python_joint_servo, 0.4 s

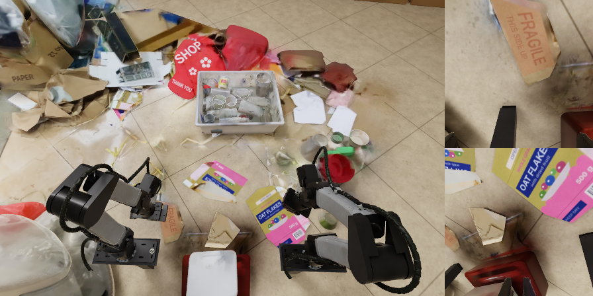R joints 8 72 23 -32 -13 36, 175 -248 309, 12 24 -96, -43 -86 -27, 11. L joints -17 92 14 -8 -2 -14, 151 272 232, 8 2 -100, -4 -100 -2, 93. Camera -140 -12 1217, 53 1 -85, 3 -100 0
right.servo_j([0.133, 1.250, 0.403, -0.564, -0.231, 0.626])
right.gripper.move(0.011)
left.servo_j([-0.297, 1.597, 0.244, -0.148, -0.037, -0.250])
left.gripper.move(0.093)

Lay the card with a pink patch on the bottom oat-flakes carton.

right.servo_j([0.197, 1.452, 0.274, -0.216, -0.299, 0.785])
left.servo_j([-0.396, 2.050, 0.219, 0.331, -0.033, -0.370])
